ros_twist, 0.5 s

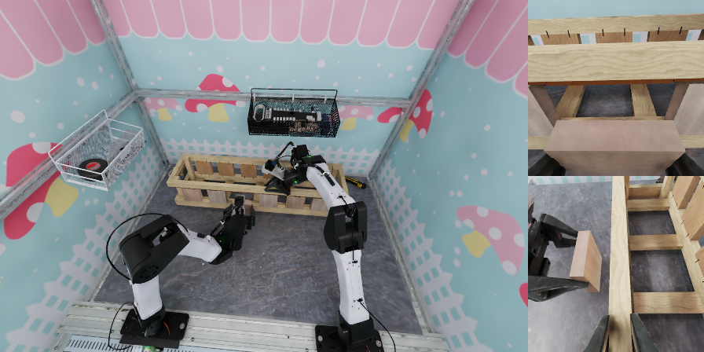R 458 -23 179, 0 82 -58, 100 -1 -1, 19. L 399 77 115, 98 0 -21, -1 -100 -2, 77. Camera -105 -41 824, 70 4 -72, 7 -100 1

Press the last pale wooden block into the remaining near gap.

right_twist: {linear: {x: 0.000, y: 0.000, z: 0.000}, angular: {x: 0.00, y: 0.00, z: 0.00}}
right_gripper: {position: 0.000}
left_twist: {linear: {x: 0.007, y: 0.003, z: -0.008}, angular: {x: 0.03, y: -0.05, z: -0.02}}
left_gripper: {position: 0.036}
